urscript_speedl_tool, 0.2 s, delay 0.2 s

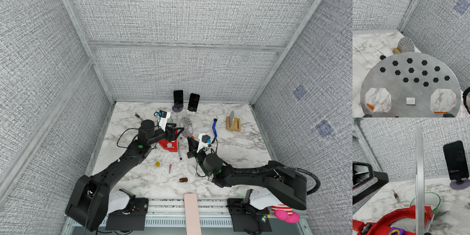R 86 669 381, -45 0 89, 84 35 42, 4. L 24 621 422, 83 18 54, 55 -47 -69, 59. Camera 882, 2 79 62, 100 -2 0

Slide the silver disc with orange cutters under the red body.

speedl(in_tool([0.000, 0.000, 0.000, 0.00, 0.00, 0.00]), a=5) # right
rq_move(255) # right
speedl(in_tool([-0.001, -0.002, 0.002, 0.00, 0.00, 0.00]), a=5) # left
rq_move(100) # left
